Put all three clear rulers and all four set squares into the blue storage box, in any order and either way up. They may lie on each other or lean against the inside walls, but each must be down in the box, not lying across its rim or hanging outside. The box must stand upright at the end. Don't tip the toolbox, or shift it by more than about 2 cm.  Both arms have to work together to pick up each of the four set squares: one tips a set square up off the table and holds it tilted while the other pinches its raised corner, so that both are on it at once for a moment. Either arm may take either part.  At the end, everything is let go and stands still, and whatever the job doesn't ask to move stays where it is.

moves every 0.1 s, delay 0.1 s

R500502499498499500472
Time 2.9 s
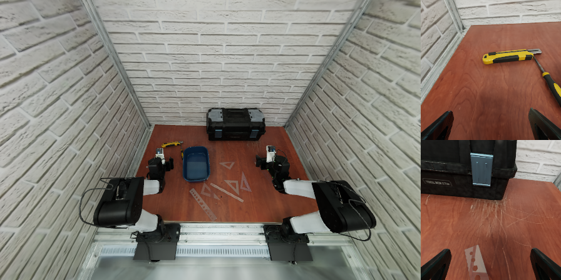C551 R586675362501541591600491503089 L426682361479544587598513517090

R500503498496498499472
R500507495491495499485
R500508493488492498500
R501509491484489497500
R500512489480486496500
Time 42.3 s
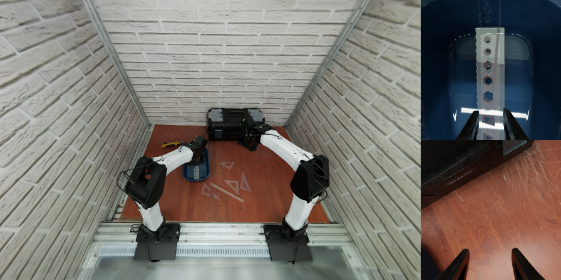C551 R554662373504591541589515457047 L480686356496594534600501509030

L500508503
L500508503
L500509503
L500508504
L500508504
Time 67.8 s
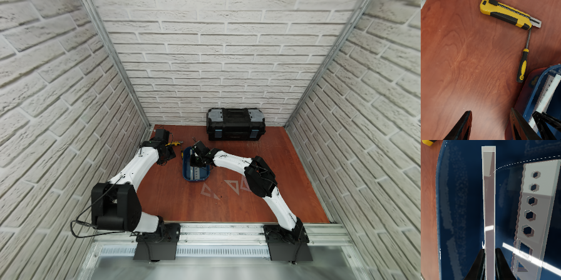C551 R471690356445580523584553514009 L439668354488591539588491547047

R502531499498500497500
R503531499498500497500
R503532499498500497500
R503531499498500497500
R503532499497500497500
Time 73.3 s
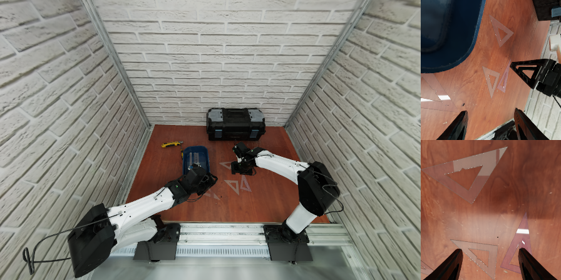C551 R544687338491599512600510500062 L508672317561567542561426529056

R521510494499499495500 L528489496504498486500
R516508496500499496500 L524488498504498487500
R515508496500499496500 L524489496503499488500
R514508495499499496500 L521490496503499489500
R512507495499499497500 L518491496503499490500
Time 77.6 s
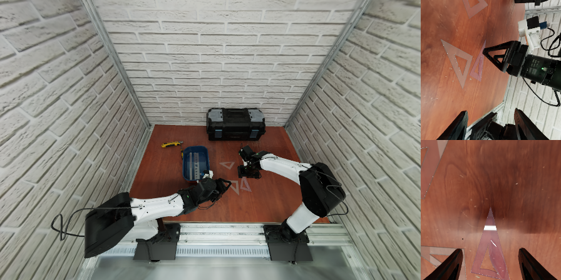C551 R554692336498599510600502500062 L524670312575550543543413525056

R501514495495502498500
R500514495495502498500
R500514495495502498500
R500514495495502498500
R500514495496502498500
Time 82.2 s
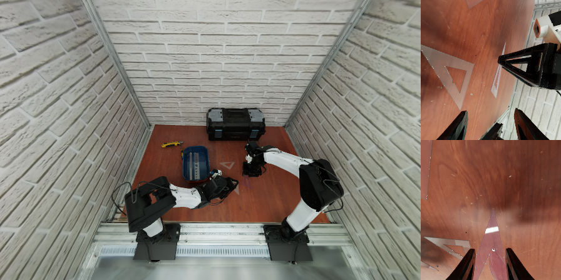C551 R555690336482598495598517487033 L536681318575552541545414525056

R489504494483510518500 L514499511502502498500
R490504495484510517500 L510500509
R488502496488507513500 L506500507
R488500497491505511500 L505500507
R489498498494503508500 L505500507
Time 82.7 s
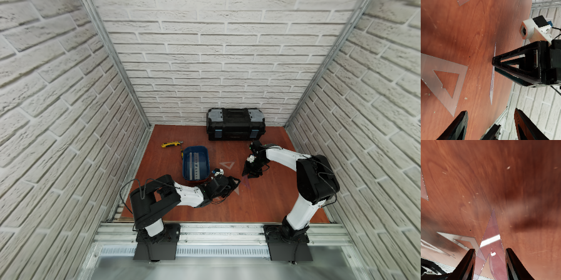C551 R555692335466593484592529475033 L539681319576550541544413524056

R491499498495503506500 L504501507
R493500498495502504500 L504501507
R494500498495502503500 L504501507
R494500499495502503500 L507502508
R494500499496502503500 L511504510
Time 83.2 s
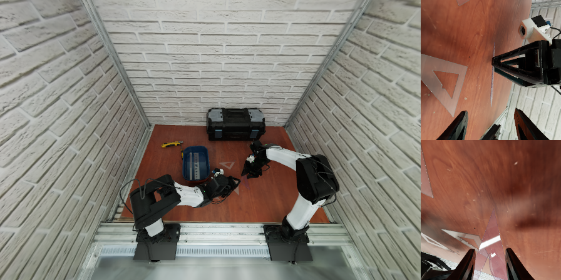C551 R554691335463591483591532474033 L539681319576550541544413524056

R494501499496502503500 L516508512
R495501499496502503500 L518509512
R495501499496502503500 L517509511
R495501499496502503500 L515507509
R495501499496502503500 L513506508
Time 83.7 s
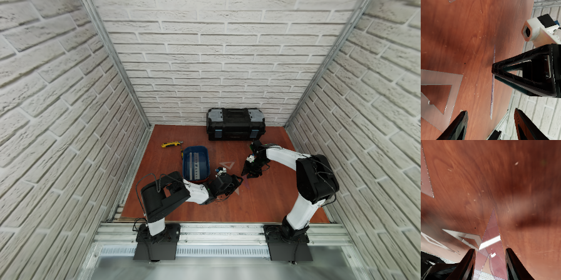C551 R554691335463591483591532473033 L544684322576550541544413524056

R495501498496502502500 L512505507
R495501499496502502500 L511505506
R496500499497502501500 L510505506
R497499499 L510506506
R498499499 L510506506
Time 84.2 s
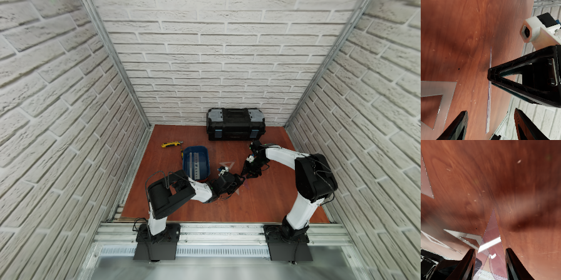C551 R553692335461590482590533471033 L548686324577549541544413524056

R498500499 L508505504
R498500499 L506503503
R498500499 L504503502
R498500499 L504503502
R498500500 L504503502
R498500499 L504503502
R498500500 L504503502
R498500499 L504503502
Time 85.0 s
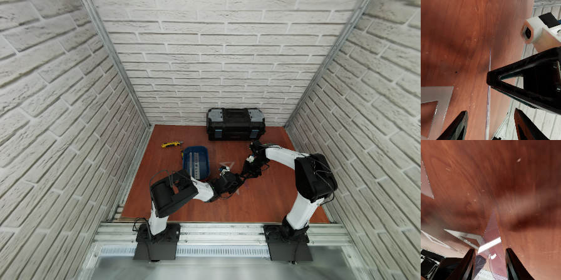C551 R553692335461590481590533471033 L549686325577549541543413523056

L502503501
hold
hold
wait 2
L500500500500500500495
L500500501500500500495
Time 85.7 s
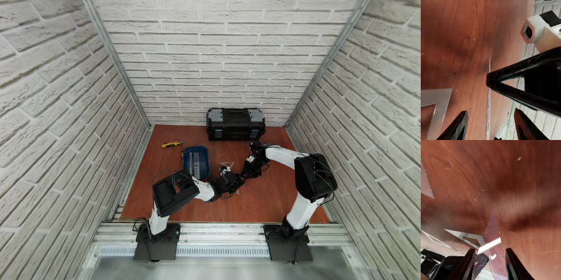C551 R553692334461590481590533470033 L550687325577549541544413523055

L500500501500500500490
L500500501500500500490
L500500501500500500490
L500500501500500500490
L500500501500500500490
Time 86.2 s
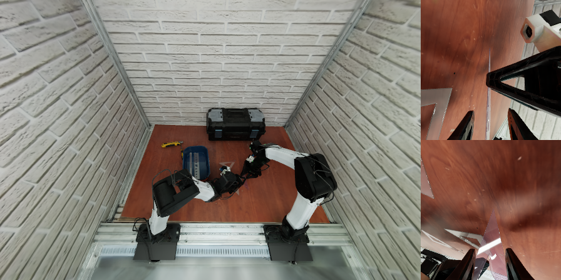C551 R553692334461590481590533470033 L550687325577549540544413523039

L500500501500500500490
L499500501500499500490
L499501501500499500490
L499500500500499500490
L499500500500500500490
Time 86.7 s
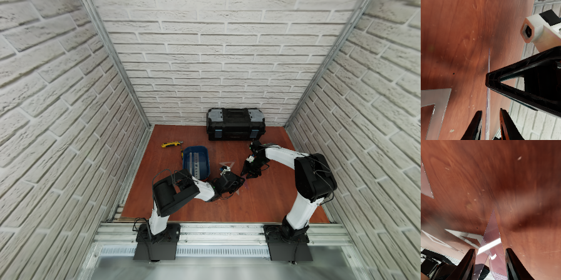C551 R553692334461590481590533470033 L550687325577549540544413522021

L499500500500499500491
L499501500500499500493
L499500500500499500495
L499500501500499500495
L500498501500499500495
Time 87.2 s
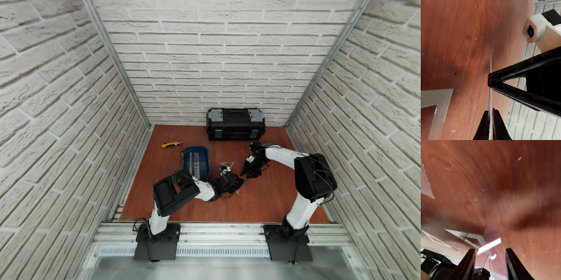C551 R553692335461590481590533470033 L550688325577550540544413523004

L500497501
L500498500
L500498500
L500498500
L500498500501500500505
hold
L500498500
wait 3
R501499500500499500521
R501498500500499500521
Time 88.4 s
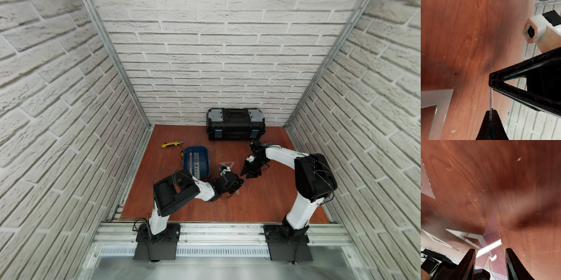C551 R553691335460590481589533469036 L550688325577550540544413523002

R505491502501500500513
R509483503
R519473504503503499500
R529465505506504498500
R529465503507504497500
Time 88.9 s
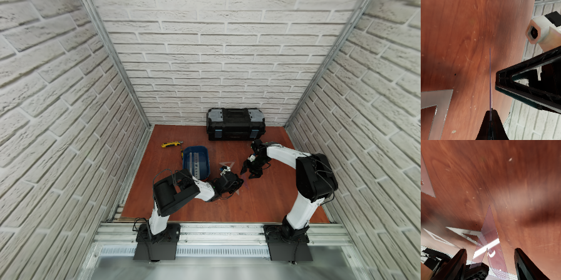C551 R555689335461590481589532467053 L550688325577550540545413522002

R532466501509505496500 L499494500
R534470499509506496500 L498490499
R533475498508506496500 L497488499
R531481495507506496500 L493476499
R526487492505504496500 L488467499499499501500
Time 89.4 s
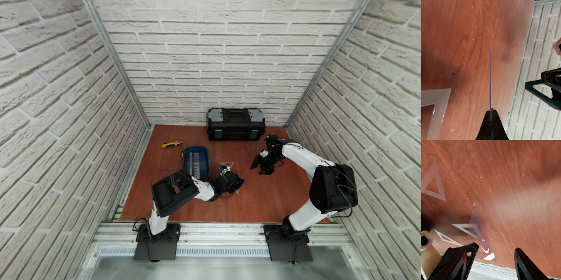C551 R568677337463593495586532460053 L550686325577549540544413522002

R517492492503502497500 L477464502499499504500
R510495494503500498500 L468467506499499507500
R505497496 L466480507498499509500
R503497496 L462492507497500512500
R503496497 L460499507497501514500
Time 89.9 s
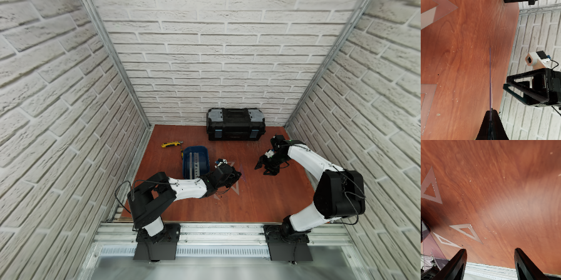C551 R573676336465594497585531457053 L542670329575549544544413521002

R503496497 L456498509497501515500
R502496497 L466497505498502512500
R503496497 L467495505498503511500
R502496498 L467493506498503512500
R502497499 L459491510498502513500
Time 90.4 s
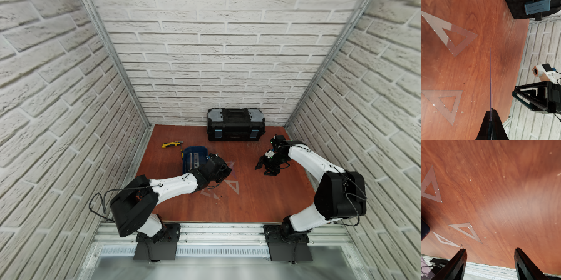C551 R573675335465594498586531458053 L529668334567559544555420523002

R502498499 L467491507499502510500
R502498499 L467491505499503510500
R502498499 L465493504498503511500
R502498499 L459491508498502513500
R502498499 L467490506499502510500
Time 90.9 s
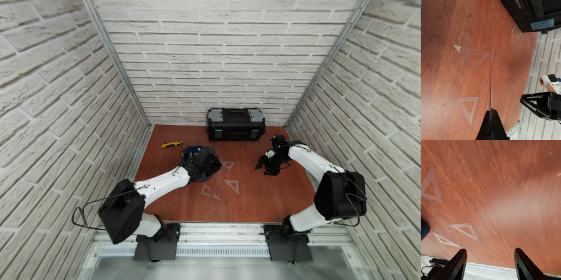C551 R573675335465594498586531459053 L515664340559567546564427523002

R502498499 L467492504498503510500
R501498499 L464495504498503511500
L457495508498502512500
L467494504498503510500
L468496503498503510500
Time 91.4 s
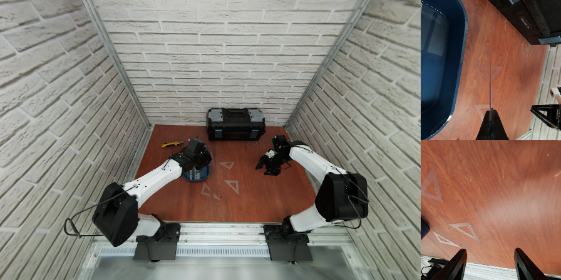C551 R573675335466594499586531460053 L501661347550573547573436524002

L466500503498504511500
L463502505498502510500
L465506506498502510500
L471509503498503509500
L481515500498503507500
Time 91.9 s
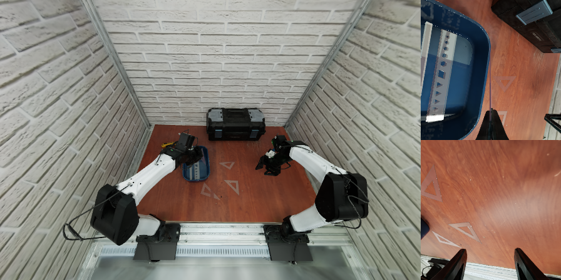C551 R573675335466594499586531460053 L488660352541578548579444523002

L489521498497503504500
L495533496497502503500
L497547495496501502500
L497552495496501501500
L498546498
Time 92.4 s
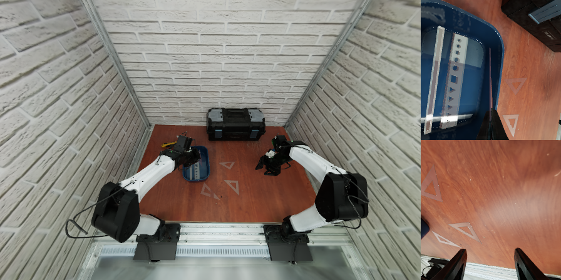C551 R573675335466594499586531460053 L485669351538580546582448522002

L499535501
L500522502
L500519501
L499519500
L498522497
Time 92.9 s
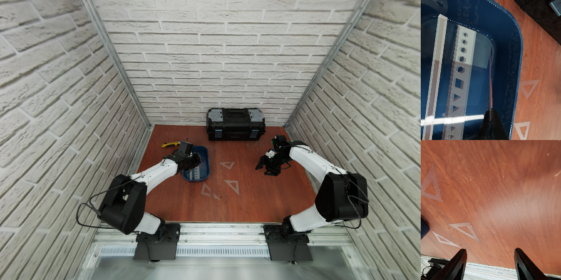C551 R573675335466594499586531460053 L485678352538580547582448521002

L498523496497500500500
L498521495497500500500
L498519495497500500500
L497519495497500500500
L497518494496500501500
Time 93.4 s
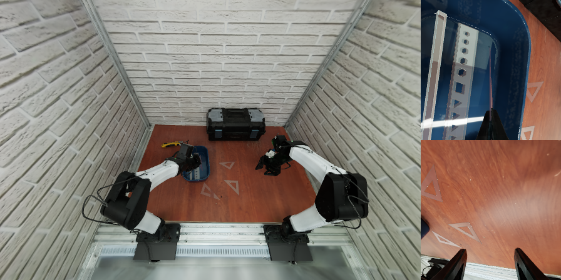C551 R573675335466594499586531460053 L485682353539579548582447521002

L497517494496500501500
L497516494496500501500
L497514493496500500500
L496514492496500501500
L496514492496500501500
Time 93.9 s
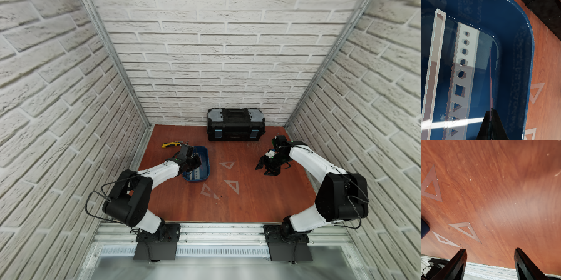C551 R573675335466594499586531460053 L485684353539579548582447521002

L496513492496500501500
L497513492496500501500
L496513492496500501500
L496513492496500501500
L496513492495500501500
L496513492495500501500
L497512492496500501500
L497512492496500501500
L496513492495500501500
L496513492495500501500
L496513492495500501500
L496513492495500501500
L496513492495500501500
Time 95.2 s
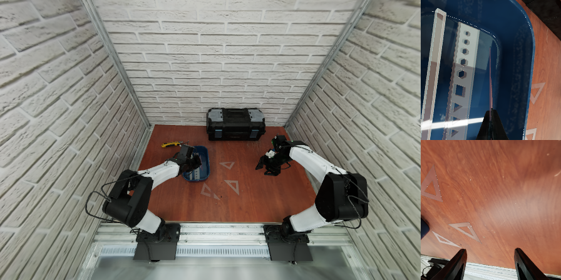C551 R573675335466594499586531460053 L485684353539579548582447521002

L497511492496500501500
L498508493497500500500
L499504496
L500502497
L500502498
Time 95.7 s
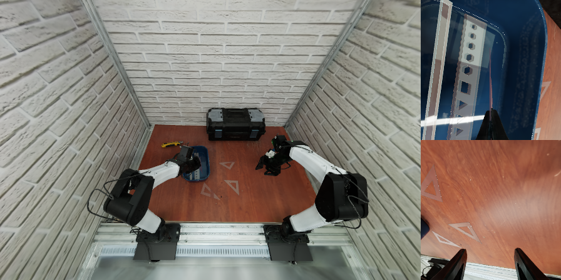C551 R573675335466594499586531460053 L484687352538580546583448522002

L500502498
L500502498
L500502498
L500502498
R497501502499503499535 L500501499499500500533
R493503504499505499535 L500500500499500500533
R485506510498510497518 L500500500500500500520
R477509515498514496500
R469513521497520494500 L498497499
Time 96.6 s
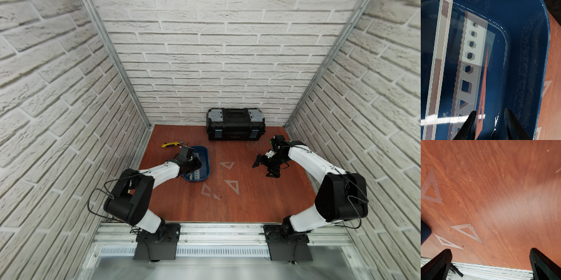C551 R571675335467594499584529455087 L484687351538581545583448522033

R466515526496526493500 L497494497
R477511524498521494500 L497494497
R476509528500523494500 L496483492500501499500
R474509530500526493500 L494472489
R468512532498528492500 L499459485500502495500
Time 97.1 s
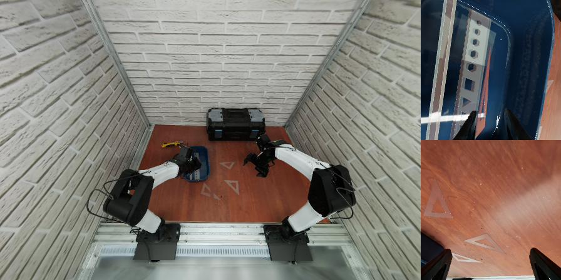C551 R560679340474596501574521436087 L483687350538581544582448523033

R464513531498528493500 L505452484499503492500
R475511525499524494500 L508459487498503492500
R479510523499523494500 L516458489497503489500
R478510522499523493500 L522457489496503485500
R477510522499521493500 L525457489496503484500
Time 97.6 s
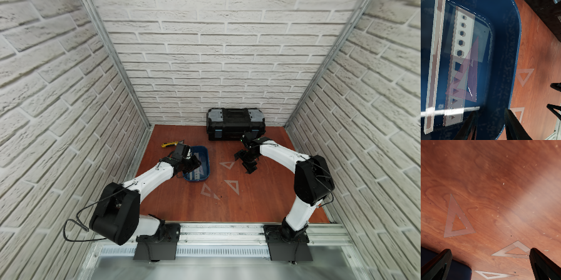C551 R548683348481598504555514418087 L485675345546579541579442522033

R476513519497521493500 L530453489496504482523
R480513515496520492500 L530453489496504482523
R483513514496519492500 L530456489497504482512
R487512509497515493500 L525461490498504485500
R490512506497513494500 L522465491498503487500
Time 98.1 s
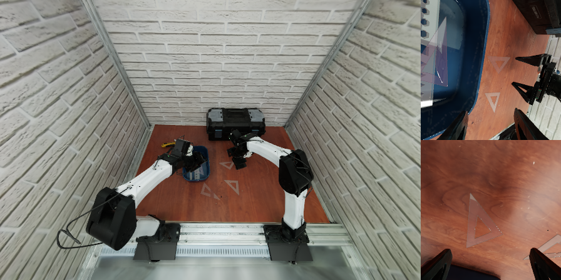C551 R538686355487599506536510407087 L493664342561571534568431524055

R492512505497512494500 L520466493499503488500
R492511506497511494500 L518467494500503489500
R493511505498509494500 L516469494501502491500
R494510504498507494500 L515469495502502492500
R496510502498506495500 L514470496503502492500
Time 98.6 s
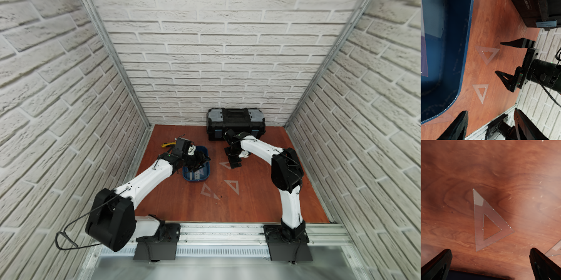C551 R534688358491599505524507403087 L498660340568567530561426526055

R496511503498505495500 L512471498503502493500
R496512502498505495500 L511472498503502493500
R495512502498505495500 L511472499504502493500
R497511501498503495500 L510474499504502494500
R499509500498502496500 L509475499504501495500
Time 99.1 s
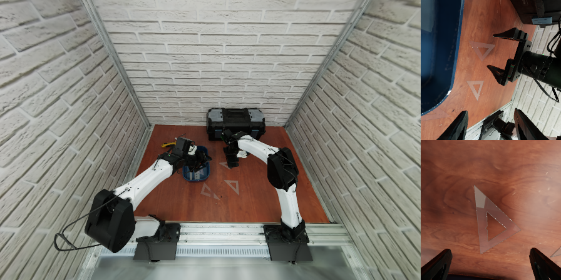C551 R531689359493600505519506402087 L499658339571565528559424528055

R501508500498501496500 L508475500505501495500
R501508500499501496500 L508475500505501496500
R501508500499501496500 L507475501505501496500
R501508500499500496500 L507476501505501496500
R501508500499500496500 L507476501505501496500
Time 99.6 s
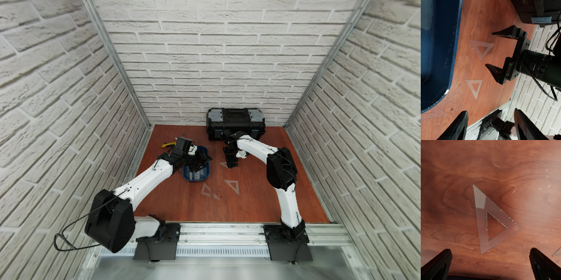C551 R531690359493600504517505402087 L500657339571564528558424528055

R501508500499500496500 L507477500505502496500
R501508499499500496500 L507477500505502496500
R500508499499500496500 L507477500505502496500
R500508499499500496500 L507477501505501496500
R500508499498500497500 L507477501505501496500
R500508499498500497500 L506480500505501497500
R501508499499500497500 L505484500504501497500
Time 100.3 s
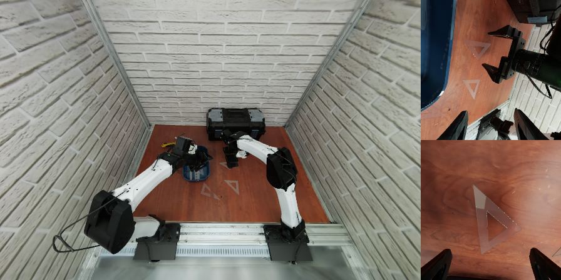C551 R531690359493600504517505402087 L500655339572563528557422527055

R500508500499500497500 L504485500503501498500
R500508500499500497500 L504486500503501498500
R500508500499500497500 L504486500503501498500
R500508500499500497500 L504487500503501498500
R500508500499500497500 L504487500503501498500
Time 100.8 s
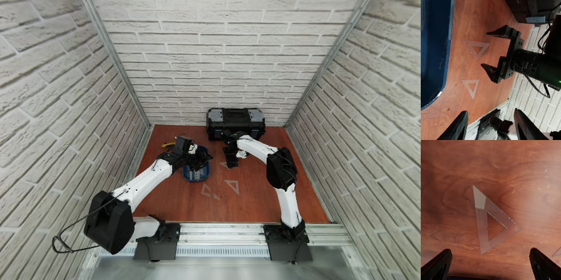C551 R531690359494600504517505402087 L500655339573563529557422526055

R500507500499500497500 L504487500503501498500
R500504499 L504487500503501498500
L504487500503501498500
L503488499503501498500
L502491499
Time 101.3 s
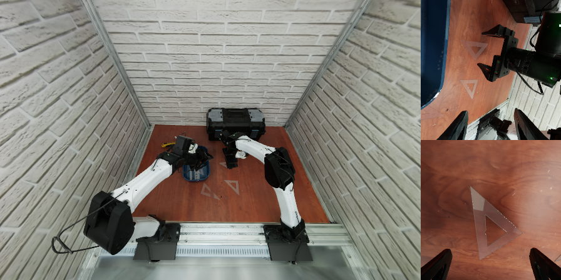C551 R531692359496600503517504402087 L501653340573562529556421525055

L501496499
hold
hold
hold
hold
